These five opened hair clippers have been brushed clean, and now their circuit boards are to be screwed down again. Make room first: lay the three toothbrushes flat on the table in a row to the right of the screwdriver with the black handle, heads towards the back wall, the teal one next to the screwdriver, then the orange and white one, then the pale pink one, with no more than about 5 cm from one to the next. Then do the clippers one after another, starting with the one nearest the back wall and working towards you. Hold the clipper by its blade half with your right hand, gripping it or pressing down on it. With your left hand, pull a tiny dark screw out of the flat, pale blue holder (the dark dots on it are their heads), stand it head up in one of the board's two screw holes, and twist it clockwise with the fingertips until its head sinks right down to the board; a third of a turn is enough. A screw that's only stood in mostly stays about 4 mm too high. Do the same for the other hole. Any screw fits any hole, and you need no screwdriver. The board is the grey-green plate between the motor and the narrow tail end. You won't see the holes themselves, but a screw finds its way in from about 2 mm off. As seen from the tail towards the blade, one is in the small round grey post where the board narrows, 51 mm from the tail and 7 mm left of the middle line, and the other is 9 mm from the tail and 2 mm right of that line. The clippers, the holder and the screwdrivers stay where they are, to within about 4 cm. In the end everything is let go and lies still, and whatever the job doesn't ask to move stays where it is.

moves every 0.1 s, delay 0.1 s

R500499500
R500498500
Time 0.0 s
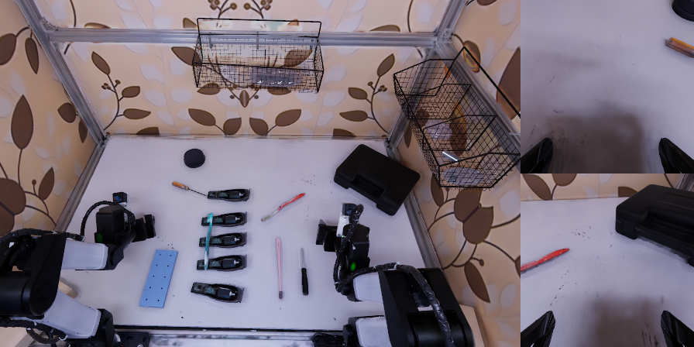C550 R561699370503543590600502496093 L407709373492564576598493517093

R498495500498500500500
R496492500497500500500
R489489501495500500500
R481490501492500500500
R470496498488501500495
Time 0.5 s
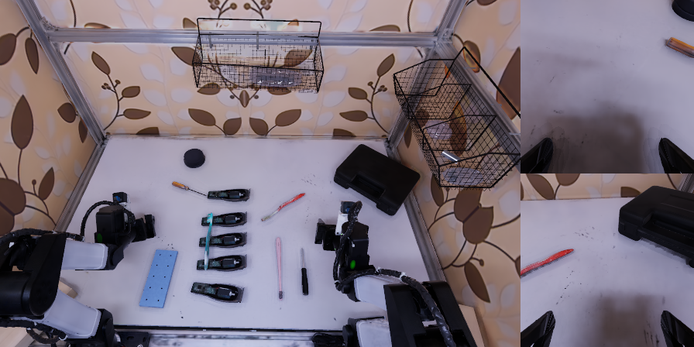C550 R558696370501544590600501498093 L407709373492564576598493517093

R465501495484502500495
R459504493481503499490
R459504492480505499490
R457506491479506498490
R458508489478507498492
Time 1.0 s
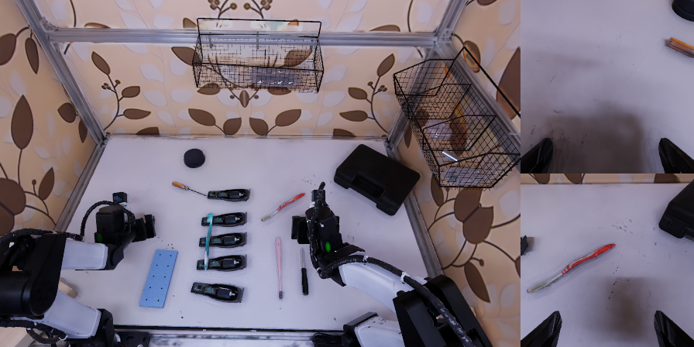C550 R537693370494558581600503505080 L407709373492564576598493517093

R455507489477507497490
R453505488477506497491
R449504488476506497490
R448504486475505497491
R445505484474504496490
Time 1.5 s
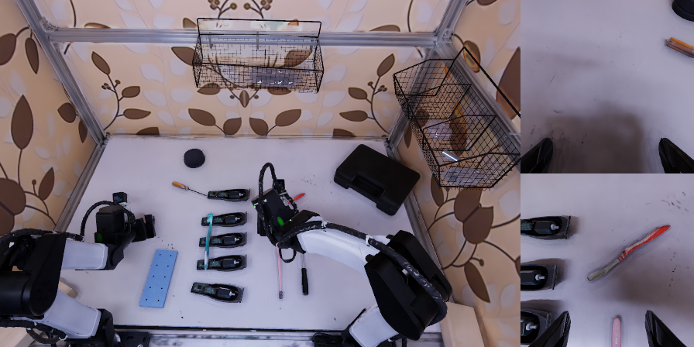C550 R511692369494577563600504506063 L407709373492564576598493517093

R442506481473503497490
R441506479472502497490
R442506478472501497490
R447506478472500496490
R451506477472500496491
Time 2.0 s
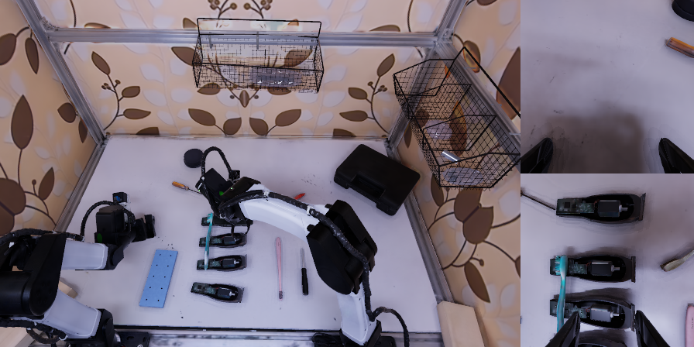C550 R481691368491591540600507506045 L407709373492564576598493517093

R461515478473499495491
R469523480474499495494
R485531482476499493500
R495534485479499493500
R505527486484500493500
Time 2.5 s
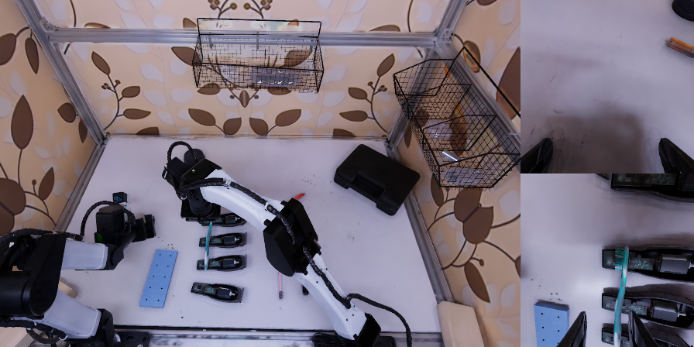C550 R461696368489598517599510507034 L407709373492564576598493517093

R508517488488500494500
R509508491492500496500
R508504494495500497500
R509505495496500496500
R509505495497500496500
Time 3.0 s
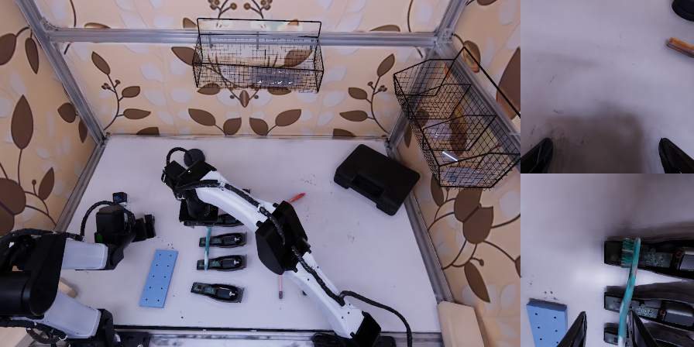C550 R460700366490599508599509506034 L407709373492564576598493517093

R508505495497500496500
R508505495497500496500
R508504496497500496500
R506504497498500497500
R504504499
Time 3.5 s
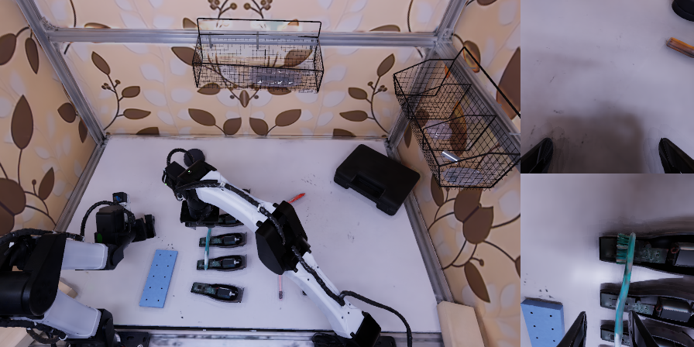C550 R461701364493600506600507506034 L407709373492564576598493517093

R501503500
R500503500
R500503500
R500502500
hold
hold
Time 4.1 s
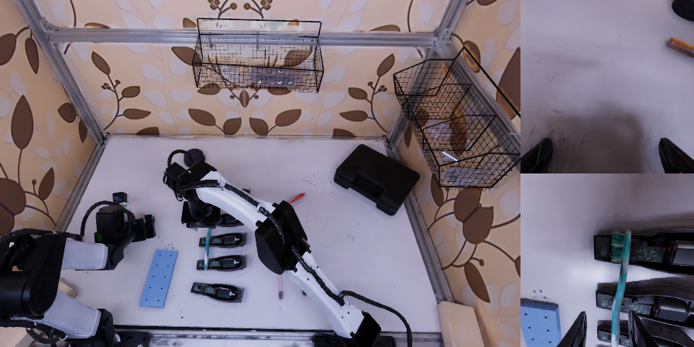C550 R462702364494600505600506506034 L407709373492564576598493517093

hold
R500500498
R500499496499500500500
R502497488498501499500
R502493482498501498500
R505495471497502496500
R504491462497502497500
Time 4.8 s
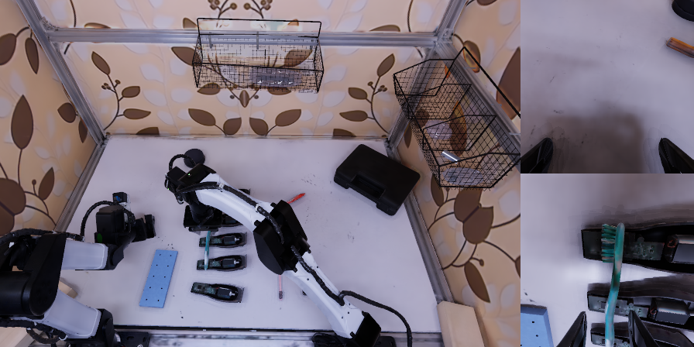C550 R464706362499600501600501506034 L407709373492564576598493517093

R501494470
R496497484502503503500
R492498498503503506500
R492500502503503506500
R492495504503503506500
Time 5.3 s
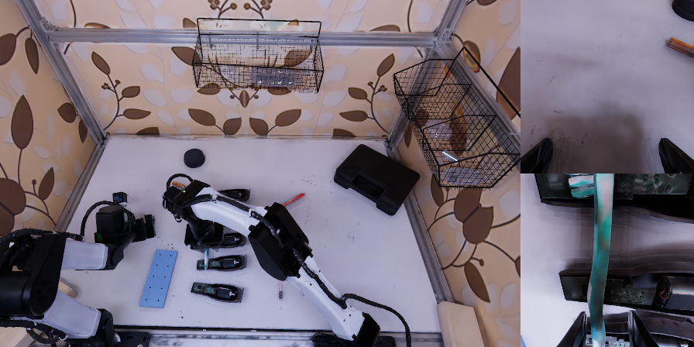C550 R467712352505600497600495506034 L407709373492564576598493517093

R493492503503502505500
R493488503503502505500
R494488503503502504500
R495488502503502504500
R496488502503502504500
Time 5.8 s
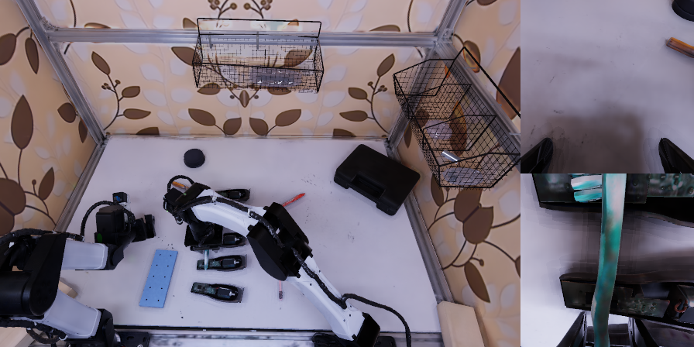C550 R466713352504600497600496506034 L407709373492564576598493517093

R497487502502502503500
R496485502503502504500
R496484503503502504500
R496486502502501503500
R498492501
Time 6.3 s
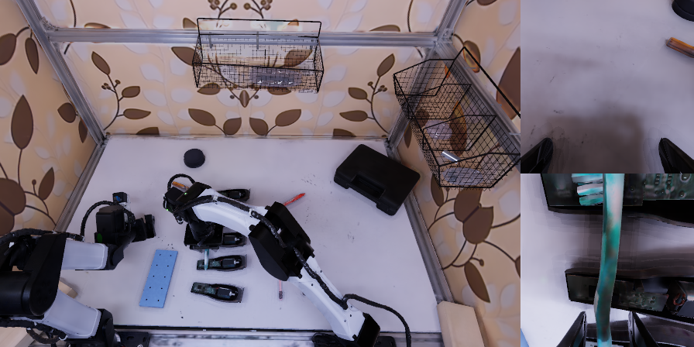C550 R465711352501600499600499504034 L407709373492564576598493517093

hold
R500502500
hold
R500502500
R501503499
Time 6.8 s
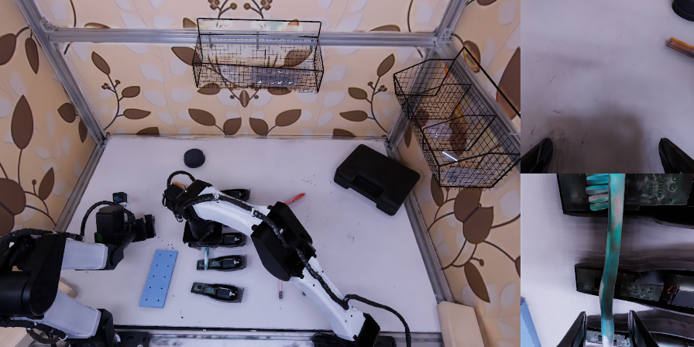C550 R465709353500600500600500504034 L407709373492564576598493517093

R501505499
R502505499
R501505499
R501505499
R501505499
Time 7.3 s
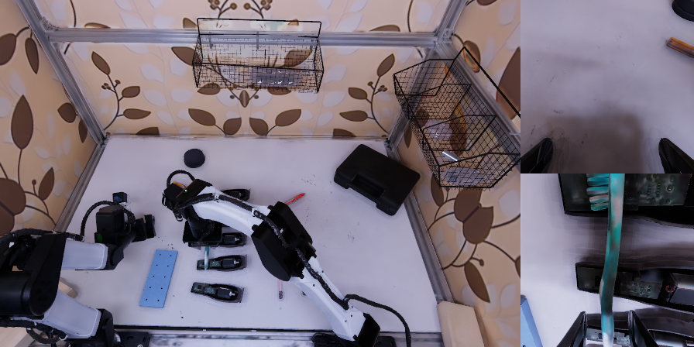C550 R465709353500600500600500504034 L407709373492564576598493517093

R501505500
R500504500
R500502500
hold
hold
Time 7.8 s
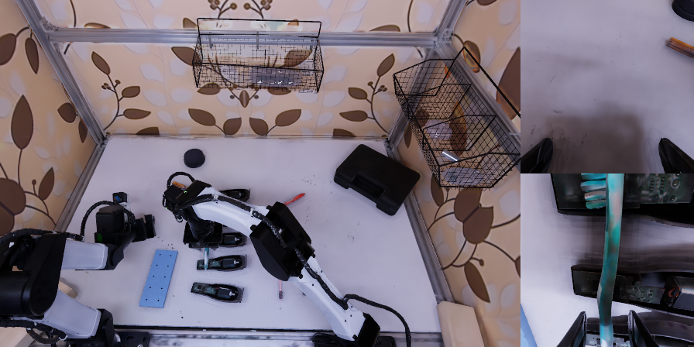C550 R465710352501600499600499504034 L407709373492564576598493517093

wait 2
R500499500501500501495
R500499500500500500495
R500499500500501500490
R500499500500500500490
R500499500500500500490
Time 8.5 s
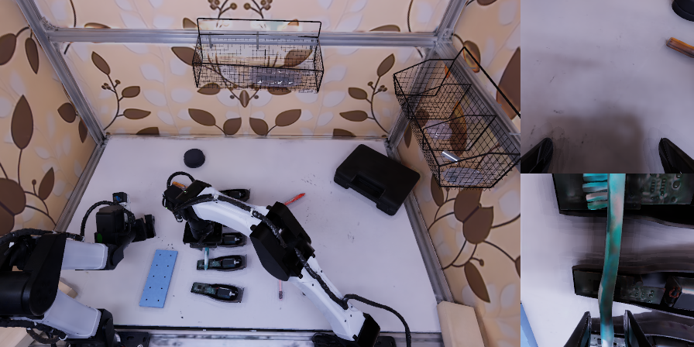C550 R465710353501600499600499504024 L407709373492564576598493517093

R500499500500500500490
R500499500500500500490
R500499500500500500492
R500499500500500500494
R500499500500500500495
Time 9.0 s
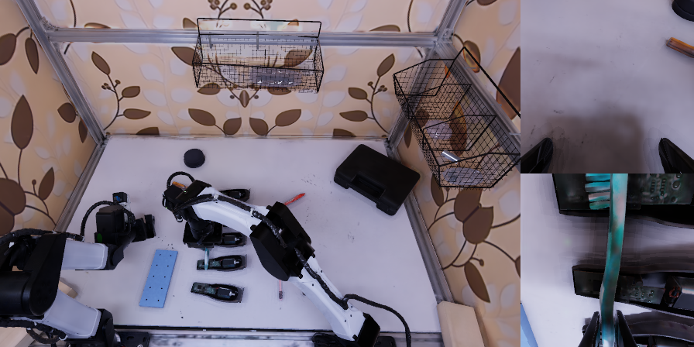C550 R465710353501600499600499504011 L407709373492564576598493517093

R500499500500500500495
R500500500500500500505
R500497500
R500495500
R500486500
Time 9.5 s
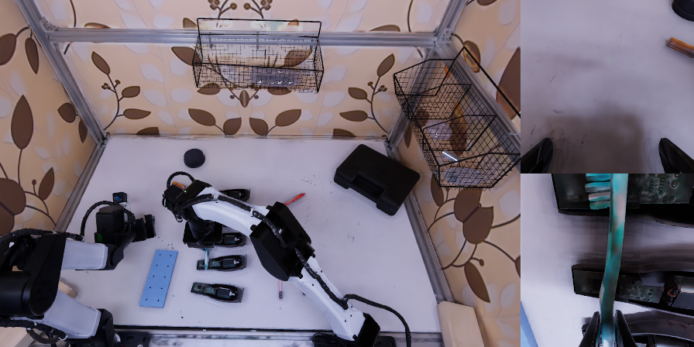C550 R465710353501600499600499504010 L407709373492564576598493517093

R500479500
R513474496
R528475492500501500500
R553483484
R565485484501502502500
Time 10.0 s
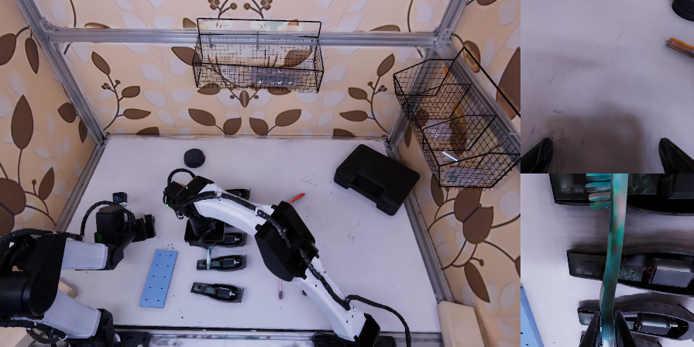C550 R470705350503600498600497504010 L407709373492564576598493517093

R572489487503502504500
R571494489505501506500
R571499488505500506500
R572501487505499505500
R573501487505499505500
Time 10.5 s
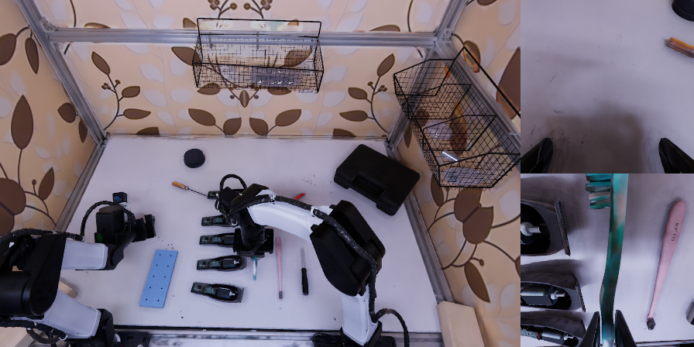C550 R504702342504600495600496498010 L407709373492564576598493517093

R574502486505499504500
R577503485504498503500
R578504483504497502500
R561516487503495501500
R542527489503494501500
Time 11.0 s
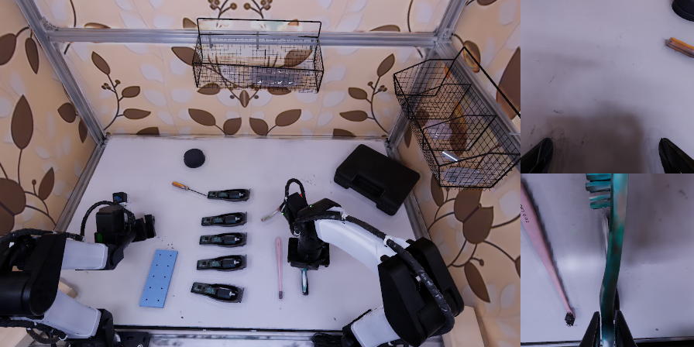C550 R537703335500600498599500490010 L407709373492564576598493517093

R519531495502492500500
R507528501503493500500
R500518506504495501500
R500514506504497501500
R501510503503498500500
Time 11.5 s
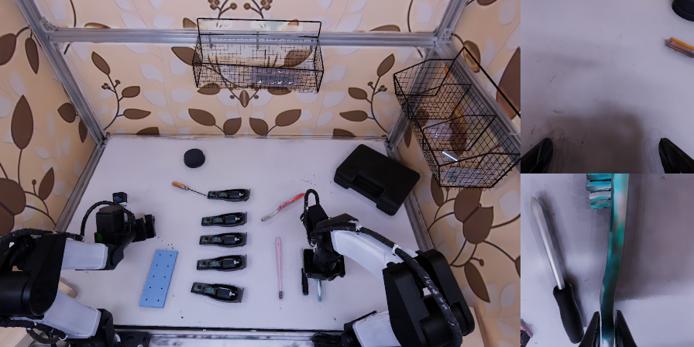C550 R544711333500600498600500495010 L407709373492564576598493517093

R501509501
R502507499
R503507498
R503506497
R503506497
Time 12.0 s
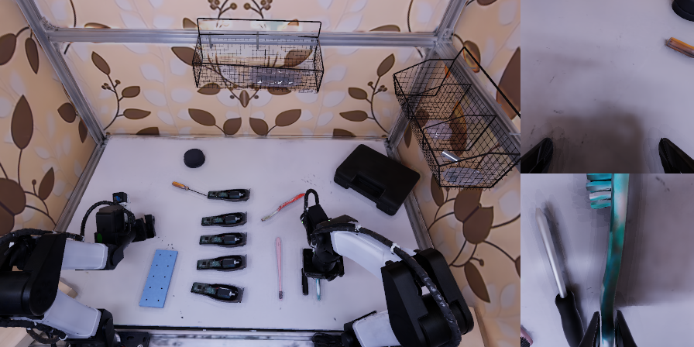C550 R544712334499600500600501495010 L407709373492564576598493517093

R503505498
R502502500
R500501501
hold
hold
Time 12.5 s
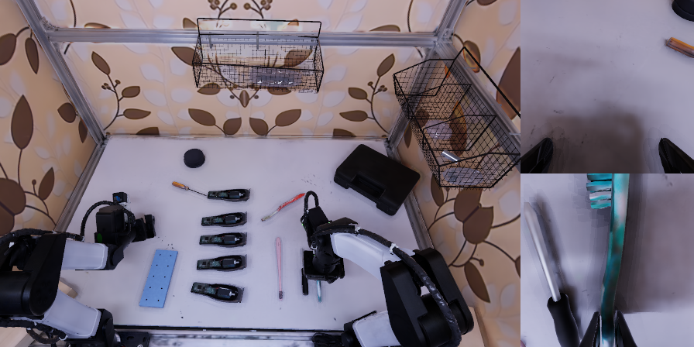C550 R544713333500600500600500496010 L407709373492564576598493517093

hold
hold
R500500499499500500514
R500500499499500500513
R500500499499500500509
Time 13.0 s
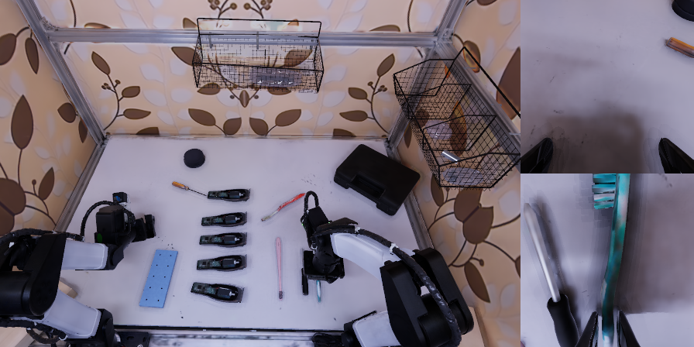C550 R545713333500600500600500496018 L407709373492564576598493517093

hold
hold
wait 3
R500497500
R500494500
R500485501
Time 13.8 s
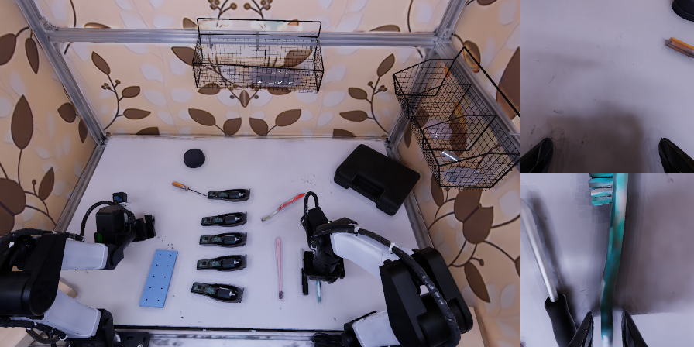C550 R545714333500600499600500497022 L407709373492564576598493517093

R499477502
R496461511502482502500
R495449517502463502500
R490457540501445501500
R486471556500435500500
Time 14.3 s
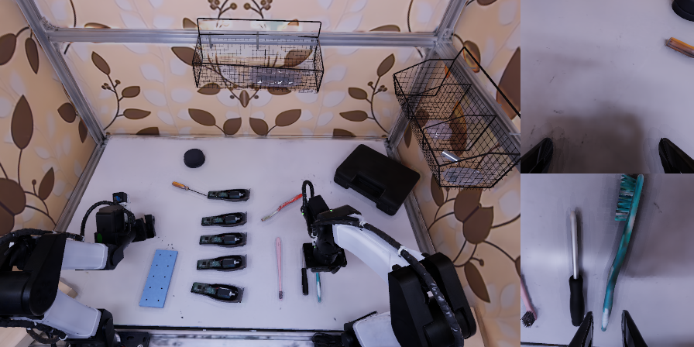C550 R543702337500600501599500515022 L407709373492564576598493517093

R484488569498428499506
R482493574498424499506
R481490578500423501505
R480488579500422501500
R482489574500423501500
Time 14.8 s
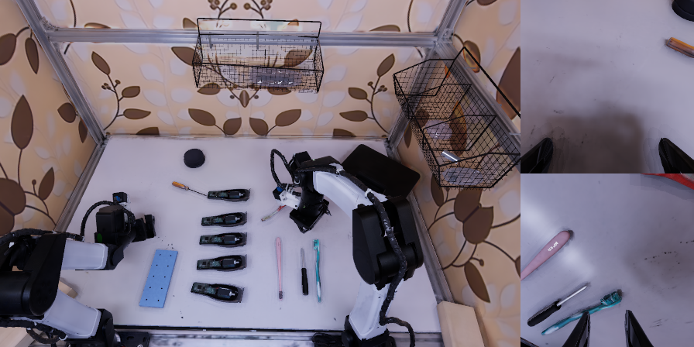C550 R535697368500600500554500584029 L407709373492564576598493517093

R484491569498425499500
R488498556497429499500
R490504546496432498500
R496517521494441498505
R499526505494450498505
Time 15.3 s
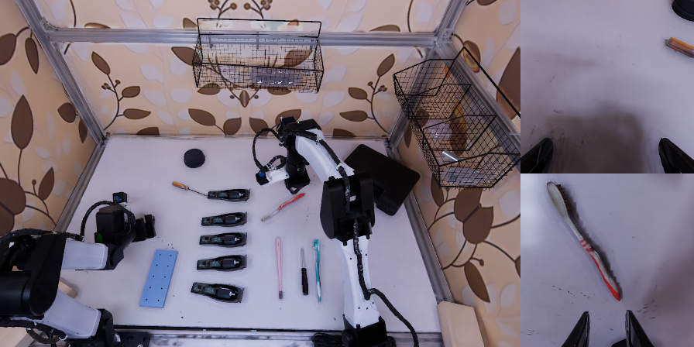C550 R527696398500600505471495596030 L407709373492564576598493517093

R502523493494465498500
R502516494496477499500
R500510499498487500500
R500508500499493500500
R500508499499496500500
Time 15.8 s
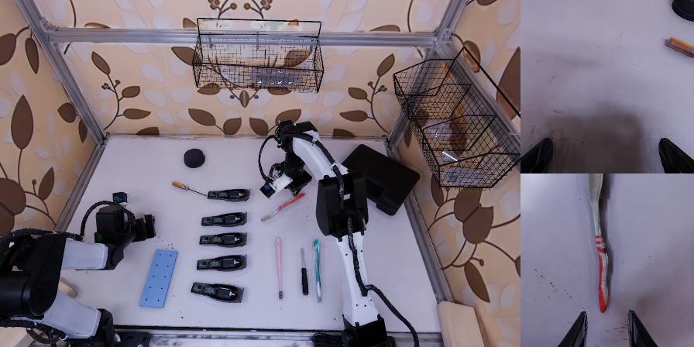C550 R527701398501600500438500579033 L407709373492564576598493517093

R500507499
R500507498
R500505499
R500505499
R500504499
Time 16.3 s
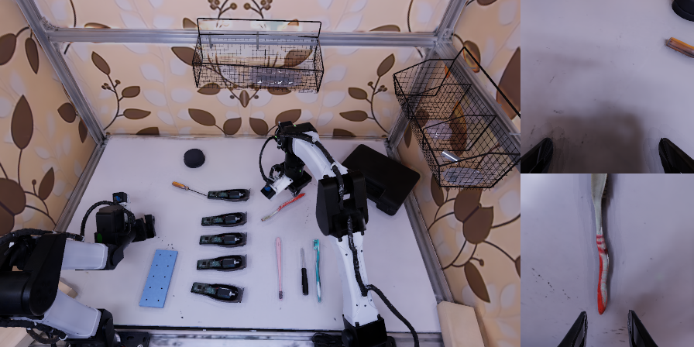C550 R527702398501600500436500577033 L407709373492564576598493517093

R500504499
R500503499
hold
hold
hold
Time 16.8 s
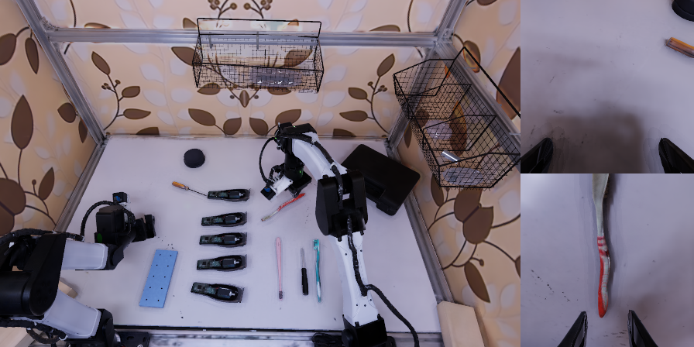C550 R527703398501600500436501577033 L407709373492564576598493517093

hold
R500501499
R500503498
R500508496
R499511496500499501500
R498513498
R497513501503499502500
R496508504504499502500
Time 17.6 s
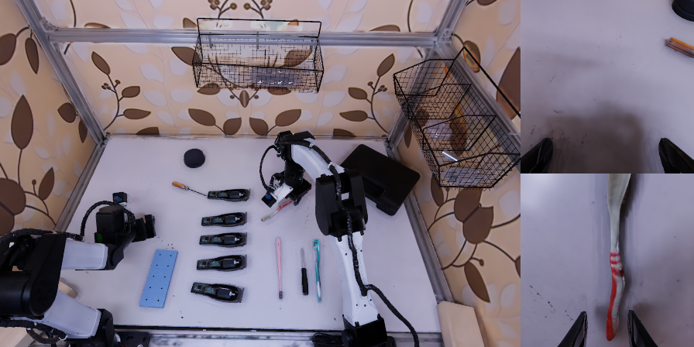C550 R528711395503600495436506577033 L407709373492564576598493517093

R496503506505499503500
R496497507505500503500
R496497506504500502500
R496497505504500502500
R496497505503500502500
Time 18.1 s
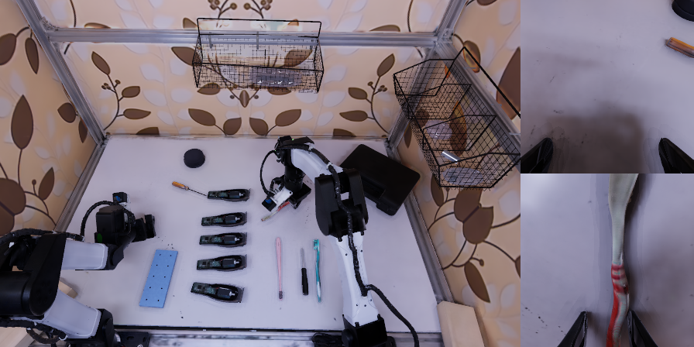C550 R528714395502600496436504576033 L407709373492564576598493517093

R497497503503500502500
R497497503503500502500
R497497503503500502500
R497497504
R497497503
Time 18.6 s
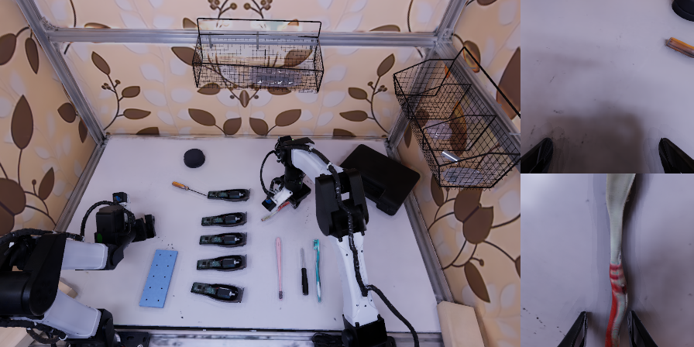C550 R528714395502600497436504576033 L407709373492564576598493517093

R497497503
R497497503
R497497503
R497497503502500502495
R497497503502500502495
R497497503502500501490
R498497502501500501490
R499497501501500500490
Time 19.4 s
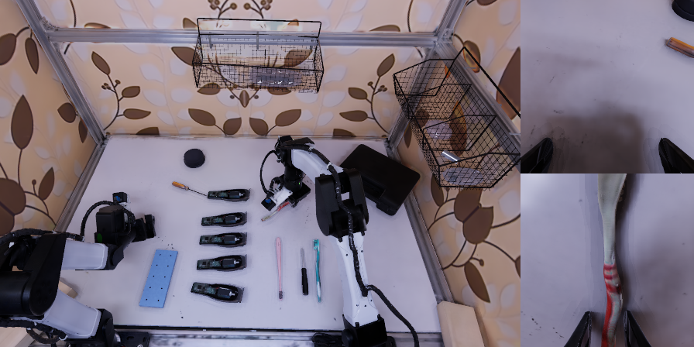C550 R527714396501600499436502576024 L407709373492564576598493517093

R500497499500500500490
R500497498500500500491
R501497497499500499493
R501497497499500499494
R501497498499500499494
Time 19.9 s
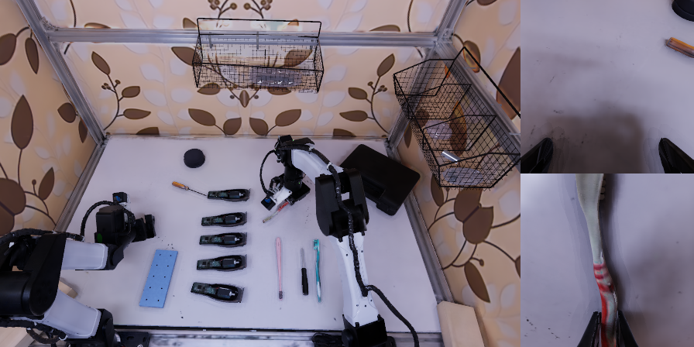C550 R527714396500600499436500576012 L407709373492564576598493517093

R502497498500500500495
R501497499500500500505
R501495500
R500492500
R500484501
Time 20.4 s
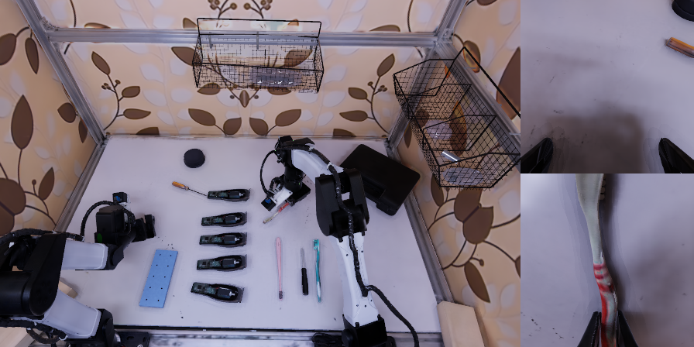C550 R528714395501600498435502576012 L407709373492564576598493517093

R499475502
R500463501502514500500
R501454499504528500500
R508461481504544500500
R515472466503555500500
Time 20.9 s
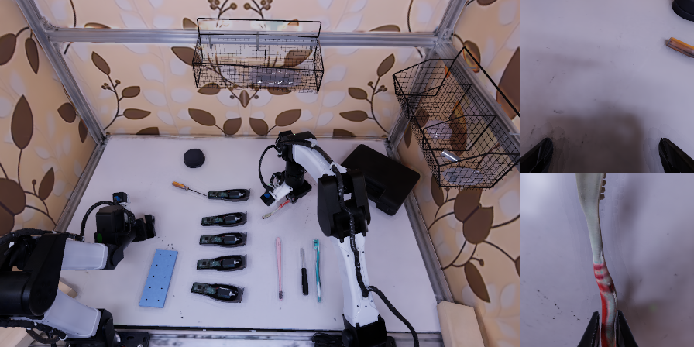C550 R528706393501600497446504584012 L407709373492564576598493517093

R520487453502561500500
R520496456504565500500
R520502460506567500500
R519502463508568500500
R518501464509568500500
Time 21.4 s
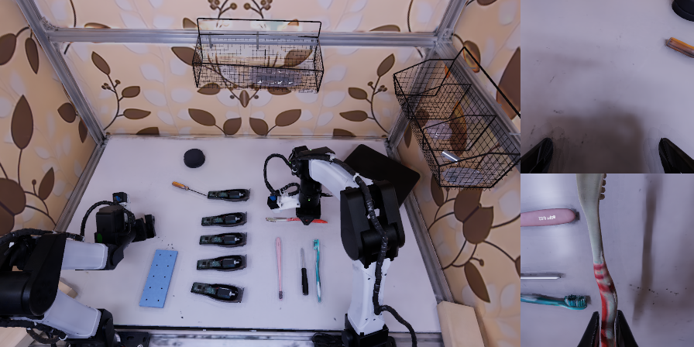C550 R538702369503600492515508599012 L407709373492564576598493517093

R518501465509568500500
R518501465509568500500
R519502464508568499500
R519502462507568499500
R519503461507568499500
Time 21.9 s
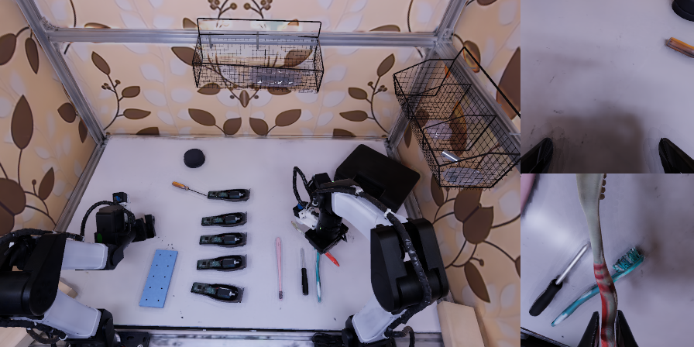C550 R548703347501600494581502558012 L407709373492564576598493517093

R516513471506558499500
R512523480505548500500
R506526497505531500500
R501523508506518500500
R498514517508509501500
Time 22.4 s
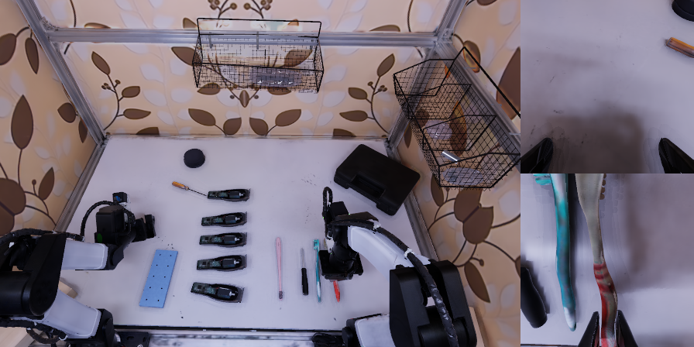C550 R555709331501600493600499503012 L407709373492564576598493517093

R497510519508506501500
R498508516506504501500
R498506513504503500500
R499505512504502500500
R499504511504502500500
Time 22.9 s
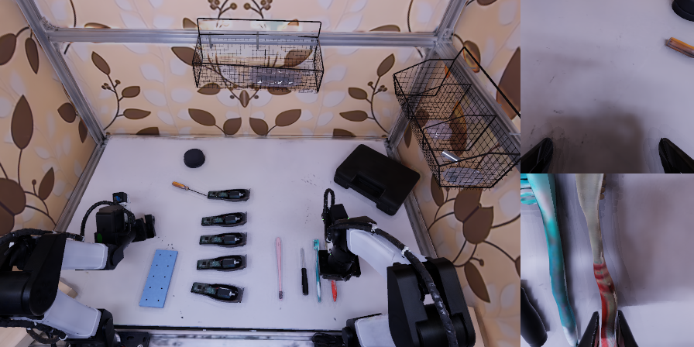C550 R554712333500600497600500498012 L407709373492564576598493517093

R499503510504501500500
R499503510503501500500
R499502510503501500500
R499502508503501500500
R499501507
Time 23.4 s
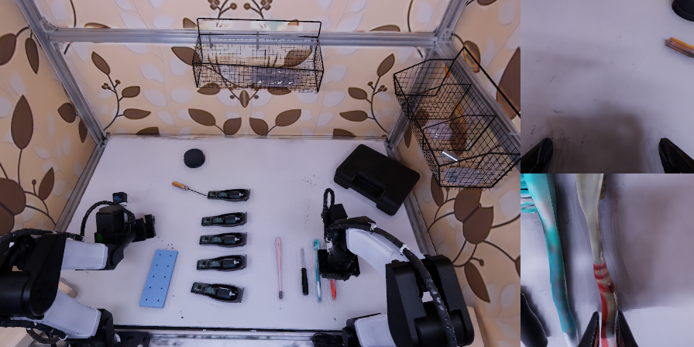C550 R554713334500600498600500497012 L407709373492564576598493517093

R500500505
R501500502
hold
hold
hold
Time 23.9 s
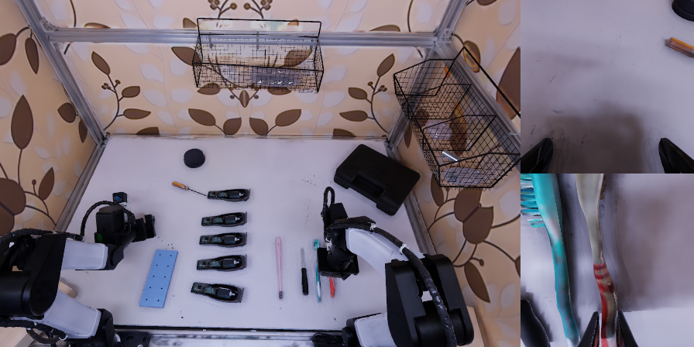C550 R554713336500600500600500496012 L407709373492564576598493517093

R501500499499500500514
R501500499499500500513
R500500499499500500508
hold
hold
